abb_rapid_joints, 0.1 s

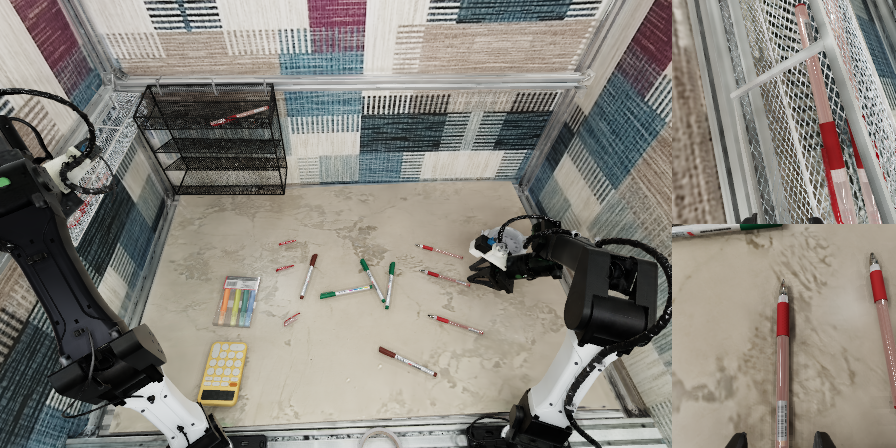R joints -18 110 69 -45 -49 -85, 370 -301 63, 28 69 -67, 92 -38 -1, 32. L joints 35 101 136 -75 -4 67, 347 553 411, 57 49 -66, -27 -64 -72, 24. Camera -113 56 880, 63 -1 -78, -3 -100 -1
T_ROB_R: MoveAbsJ [-18.4,109.9,69.0,-44.6,-48.5,-84.9], vmax, fine, tool0;
T_ROB_R: g_MoveTo 31.8;
T_ROB_L: MoveAbsJ [34.8,101.2,136.0,-75.2,-3.9,67.1], vmax, fine, tool0;
T_ROB_L: g_MoveTo 24.0;

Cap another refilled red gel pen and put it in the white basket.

T_ROB_R: g_MoveTo 31.7;
T_ROB_L: MoveAbsJ [34.9,101.2,135.8,-75.4,-3.4,67.2], vmax, fine, tool0;
T_ROB_L: g_MoveTo 23.3;
